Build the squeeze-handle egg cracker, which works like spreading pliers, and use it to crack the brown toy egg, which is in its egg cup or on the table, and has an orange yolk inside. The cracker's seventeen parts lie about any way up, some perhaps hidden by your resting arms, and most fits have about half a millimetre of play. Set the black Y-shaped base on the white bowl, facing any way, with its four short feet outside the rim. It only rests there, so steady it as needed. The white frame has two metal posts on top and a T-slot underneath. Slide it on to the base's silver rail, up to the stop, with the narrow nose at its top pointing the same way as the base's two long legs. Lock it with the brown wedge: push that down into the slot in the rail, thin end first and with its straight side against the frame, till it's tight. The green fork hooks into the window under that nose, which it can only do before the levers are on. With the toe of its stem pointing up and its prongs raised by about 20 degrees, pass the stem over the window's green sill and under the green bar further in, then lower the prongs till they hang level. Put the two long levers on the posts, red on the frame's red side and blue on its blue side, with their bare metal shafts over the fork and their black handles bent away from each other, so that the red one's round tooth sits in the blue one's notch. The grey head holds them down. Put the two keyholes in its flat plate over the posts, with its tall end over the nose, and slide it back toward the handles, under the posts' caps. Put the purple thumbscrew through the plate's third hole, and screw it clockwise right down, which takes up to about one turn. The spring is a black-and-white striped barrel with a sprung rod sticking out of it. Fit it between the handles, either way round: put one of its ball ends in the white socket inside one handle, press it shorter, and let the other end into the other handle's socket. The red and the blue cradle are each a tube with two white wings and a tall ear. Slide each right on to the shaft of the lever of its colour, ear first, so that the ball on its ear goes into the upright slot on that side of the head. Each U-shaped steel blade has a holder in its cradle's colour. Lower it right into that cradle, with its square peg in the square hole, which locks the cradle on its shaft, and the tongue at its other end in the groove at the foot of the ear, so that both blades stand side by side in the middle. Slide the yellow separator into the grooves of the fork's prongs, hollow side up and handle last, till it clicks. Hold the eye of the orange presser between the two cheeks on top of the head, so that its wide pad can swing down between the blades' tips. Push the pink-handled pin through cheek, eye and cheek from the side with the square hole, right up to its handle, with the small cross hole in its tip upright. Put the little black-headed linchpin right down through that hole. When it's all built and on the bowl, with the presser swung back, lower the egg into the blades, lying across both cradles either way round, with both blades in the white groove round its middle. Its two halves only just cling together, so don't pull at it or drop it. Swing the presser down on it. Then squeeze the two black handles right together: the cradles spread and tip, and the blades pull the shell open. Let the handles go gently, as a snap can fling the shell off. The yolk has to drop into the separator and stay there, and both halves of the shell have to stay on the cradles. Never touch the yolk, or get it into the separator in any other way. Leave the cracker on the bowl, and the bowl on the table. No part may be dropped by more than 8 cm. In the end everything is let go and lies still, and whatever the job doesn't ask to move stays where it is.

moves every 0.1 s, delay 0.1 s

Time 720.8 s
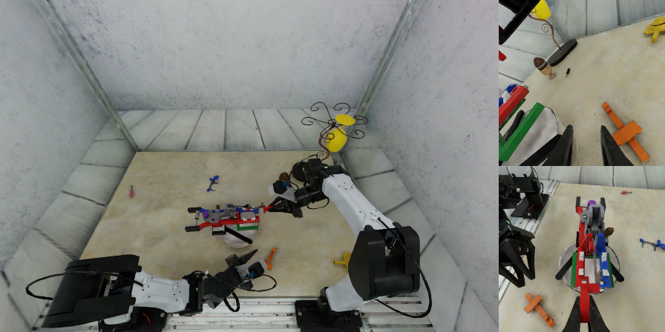C548 R514646333413548491488496599008 L504671307573526563548546425023

R494510504497501502493
R492509504
R492511503
R492513503
R493511504
